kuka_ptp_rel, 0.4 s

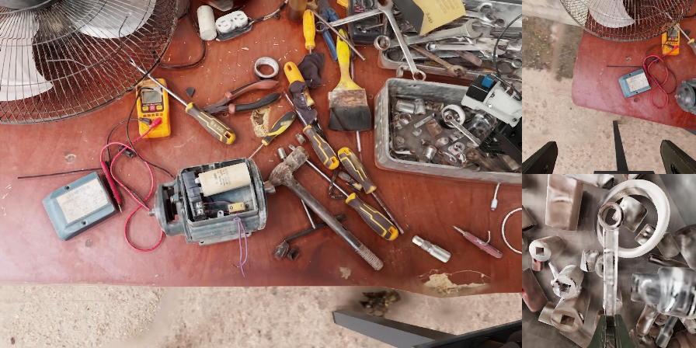R joints -23 110 75 -51 -4 -57, 337 -436 38, 8 4 -100, 57 -82 1, 9. L joints 13 77 97 -84 6 12, 272 358 306, 44 1 -90, 1 -100 0, 92. Camera 191 70 573, 28 -15 -95, -18 -98 10

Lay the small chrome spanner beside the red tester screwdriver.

R: PTP_REL {A1 0.02, A2 -6.07, A3 -0.82, A4 -0.66, A5 -0.04, A6 0.07}
R: GRIP(0.0)
